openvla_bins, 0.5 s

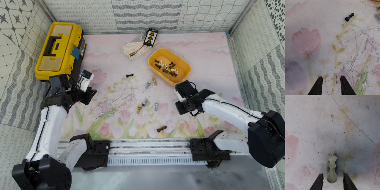R 216 68 836, -5 21 98, 93 -35 12, 30. L -254 -23 772, 33 -23 92, 87 45 -20, 27. Camera 838, -2 -36 -93

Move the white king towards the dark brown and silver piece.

128 132 136 128 128 128 92 128 128 128 128 128 128 82
